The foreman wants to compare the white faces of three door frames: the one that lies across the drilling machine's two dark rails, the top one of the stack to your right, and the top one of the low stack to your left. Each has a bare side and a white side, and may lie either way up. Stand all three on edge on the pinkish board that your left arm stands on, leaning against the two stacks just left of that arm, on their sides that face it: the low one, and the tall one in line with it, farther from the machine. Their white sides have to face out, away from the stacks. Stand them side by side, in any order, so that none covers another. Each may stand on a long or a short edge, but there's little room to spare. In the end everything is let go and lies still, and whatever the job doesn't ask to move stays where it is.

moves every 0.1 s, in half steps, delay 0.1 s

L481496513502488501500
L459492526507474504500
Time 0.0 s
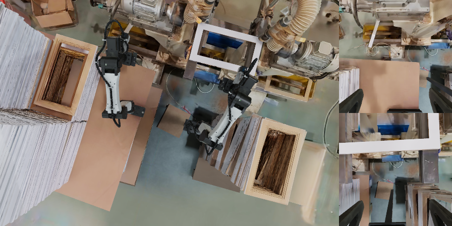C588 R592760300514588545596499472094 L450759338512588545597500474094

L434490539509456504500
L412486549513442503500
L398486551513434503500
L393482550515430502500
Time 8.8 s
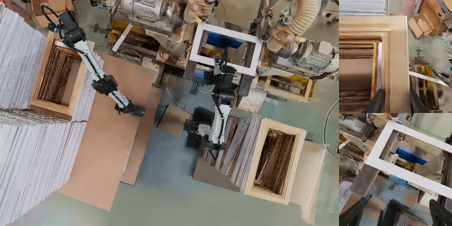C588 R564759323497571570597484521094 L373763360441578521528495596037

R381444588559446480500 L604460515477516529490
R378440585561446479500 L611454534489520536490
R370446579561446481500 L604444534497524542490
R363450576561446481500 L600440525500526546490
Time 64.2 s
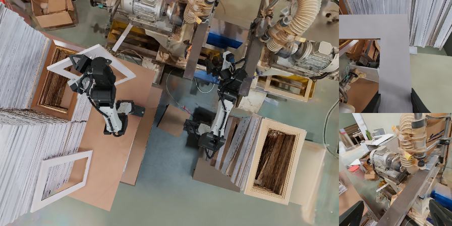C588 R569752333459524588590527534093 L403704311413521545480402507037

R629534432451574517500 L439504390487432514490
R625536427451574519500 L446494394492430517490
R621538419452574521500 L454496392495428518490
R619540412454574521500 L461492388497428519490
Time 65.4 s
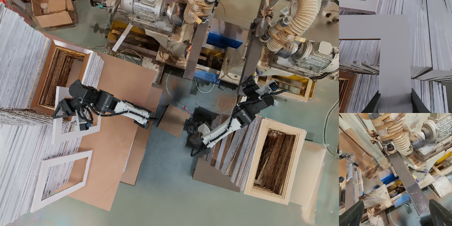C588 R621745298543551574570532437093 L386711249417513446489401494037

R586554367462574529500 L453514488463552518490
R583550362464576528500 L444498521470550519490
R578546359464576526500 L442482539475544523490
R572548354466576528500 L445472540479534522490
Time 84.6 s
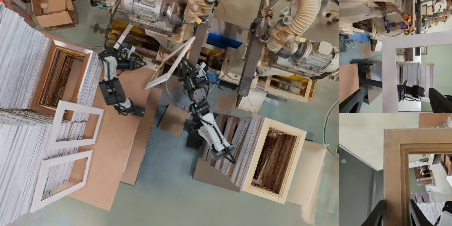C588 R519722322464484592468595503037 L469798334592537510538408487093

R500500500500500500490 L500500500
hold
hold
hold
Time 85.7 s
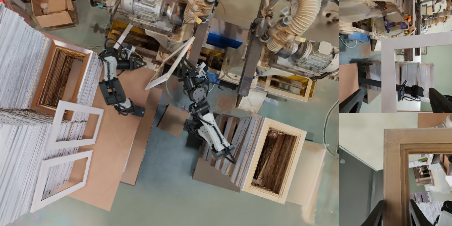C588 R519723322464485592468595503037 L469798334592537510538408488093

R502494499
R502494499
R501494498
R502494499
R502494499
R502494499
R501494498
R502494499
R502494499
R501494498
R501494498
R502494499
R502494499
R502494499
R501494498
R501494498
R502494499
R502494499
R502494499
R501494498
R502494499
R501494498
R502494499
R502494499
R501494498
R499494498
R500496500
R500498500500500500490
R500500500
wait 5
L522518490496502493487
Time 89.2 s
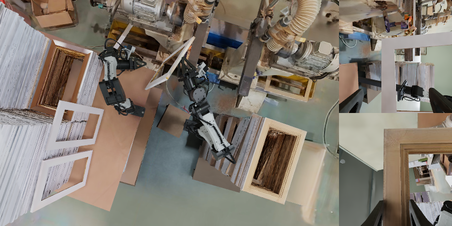C588 R519723322464485592468595503037 L469798334592537510538408489093

L542536480492502488487
L566566461483506482492
L582580451478506479500
L577560465488502485500
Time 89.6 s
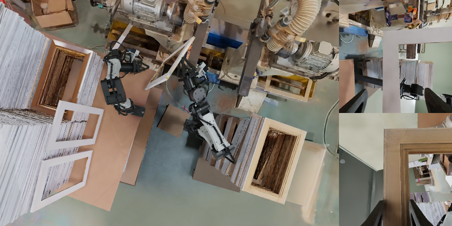C588 R519723322464485592468595503037 L477808327594534503534406495081

L569538481497498490500
L555514504507494496500
L547504514512494497500
L533502516507494496500
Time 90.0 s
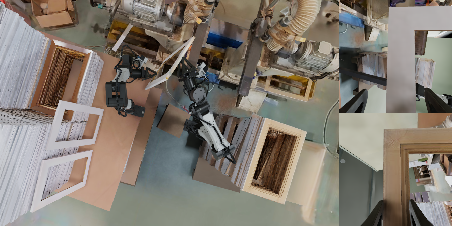C588 R519723322464485592468595502037 L487814322594534501534406498081

L526502512503494495500
L513498511503496495500
L508494506
L505494503
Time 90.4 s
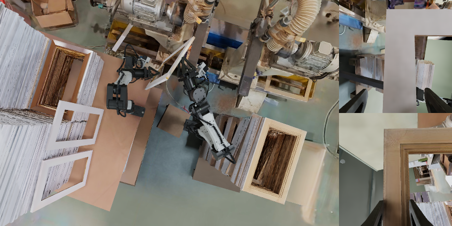C588 R519723322464485592468595502037 L490815323595532503533405500081

L504496499
L503496497
L503496497
L503496497
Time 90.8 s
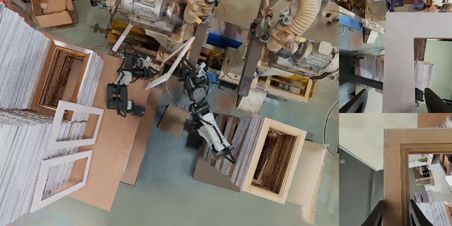C588 R519723322464485592468595502037 L490815324595532503532405500081

L503496497
L503496497
L503496497
L503498495
L503498495
L503500495
L503498497
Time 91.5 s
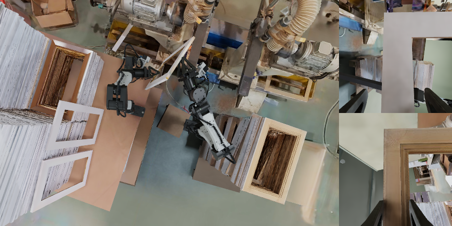C588 R519723322464485592468595502037 L490814324595532504532405498081

hold
hold
hold
hold
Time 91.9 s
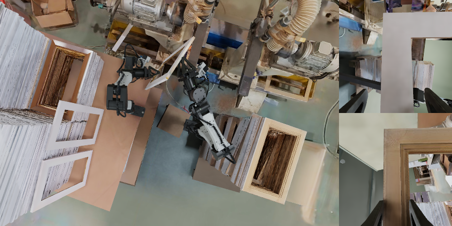C588 R519723322464485592468595502037 L490814324595532504532405498081

hold
hold
hold
hold
L500500500499500498460
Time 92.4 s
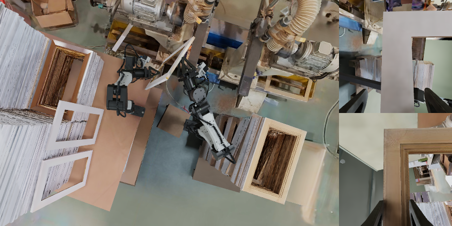C588 R519723322464485592468595502037 L490814323595532503532405498081

L500500500498500499460
L500500500498500499460
L500500500498500501460
L500498500499500498464
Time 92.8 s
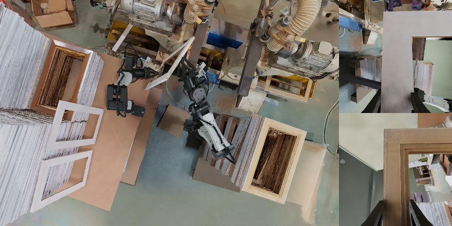C588 R519723322464485592468595503037 L490814323595532504532405498037

L500498500499500498464
L500498500499500498464
R500500500500500500540
R500500500500500500540
R500502500500500500539
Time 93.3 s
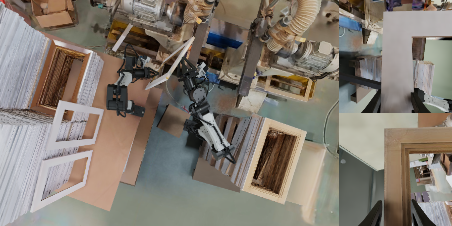C588 R519721321464482591466594505073 L490815323594533504533406499037

R499514502495500495507 L501492502
R497520503492500494500 L502490501
R497524505492500494500 L502490501
R497524505492500494500 L503490503
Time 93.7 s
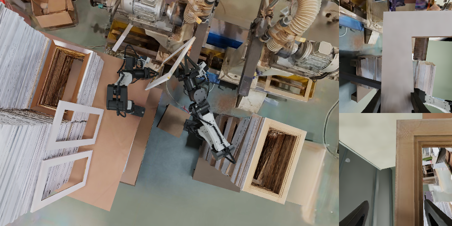C588 R519719321464480591465593506079 L490816323594534504534406499037

R497524505490500494500 L503490503
R510544485490498492515 L502490501
R524564465487496491515 L502490501
R543578443485496490508 L483472521510496499490
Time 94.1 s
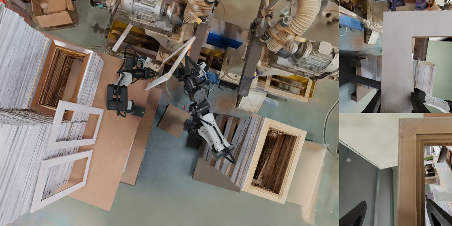C588 R521719318463479590464593507093 L490816323594534504534406500037

R553586434482498488500 L463454539519490501490
R535574461482500488500 L439436558530482504490
R514566492480502489500 L420420573539478508490
R495566518478500487500 L403422570542476516490
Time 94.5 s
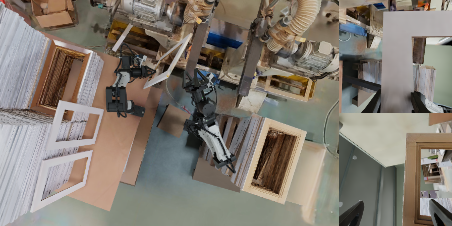C588 R530718306464471589461591514093 L482811330592535516536407495037

R489574528475500486500 L393434562537476523490
R490572525475500486500 L379444551533474530490
R492570523475500486500 L373446543530474535490
R494568522476500488500 L370442533527476540490
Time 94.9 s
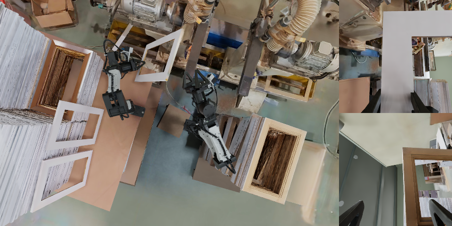C588 R529718307464472589462591513093 L463803341582542539551415485037

R494568522476502488500 L369436527529480544490
R494568522476502488500 L374430518528484550490
R492568523477502485500 L380426508528486557490
R494568522477502485500 L399416494525488562490
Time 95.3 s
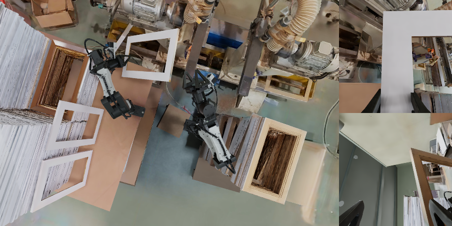C588 R529718307464472589461591513093 L443796347565552555571432480037

R494568522477502485500 L411404485524490564490
R494568522477502485500 L420396478522490567490
R494568522477502485500 L420394474520488567490
R492568523477502485500 L423394469516486568490
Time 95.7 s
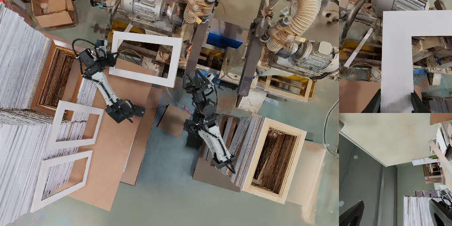C588 R529718307464472589461591513093 L427781347541560568591466476037

R493566521478502487500 L423396467516486568490
R493564521478502487500 L423388467517484572490
R495562518480502487500 L422382465518484576490
R495560518480502489500 L422370465521482579490
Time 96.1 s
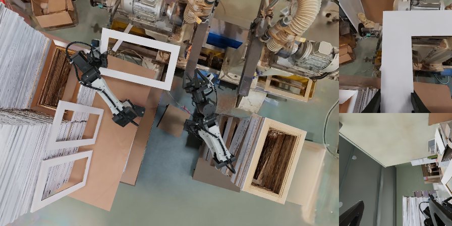C588 R529719307464474589462592512093 L414764343511561578597509479037

R495558518480502489500 L422360465523480583490
R495558518480502489500 L425356460523478583490
R497558519480502489500 L429348459523476585490
R497558519480502489500 L430342457522476587490
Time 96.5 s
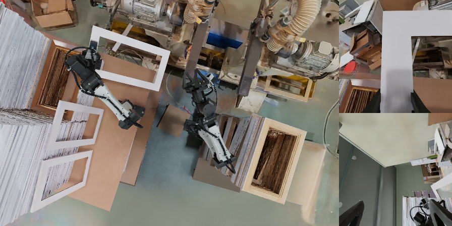C588 R529719307464474589462592512093 L406747338485553584588546486037

R496558518480502489500 L434336454523474591490
R495558518480502489500 L438334448521474594490
R495558518480502489500 L443334443521472594490
R495558518480502489500 L449342441519472592490
